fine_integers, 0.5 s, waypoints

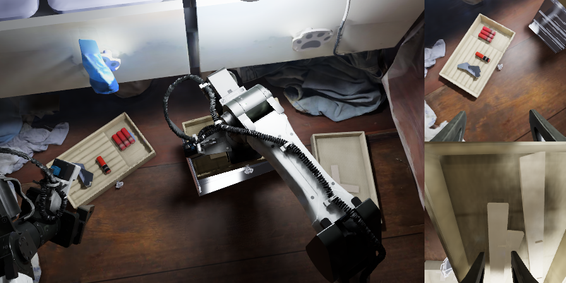R 407 -67 133, 8 0 -100, 99 11 8, 30. L 321 272 190, 48 -28 -83, -50 -87 0, 70. Camera 143 26 967, 32 -5 -95, -14 -99 0
40727,-6663,13304,20515,23001,896,3032,32079,27161,19046,27724,-7329,8427,6973

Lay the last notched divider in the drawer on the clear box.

41205,-6624,13222,20331,23125,1265,3056,32091,27133,19023,27714,-7326,8422,7026
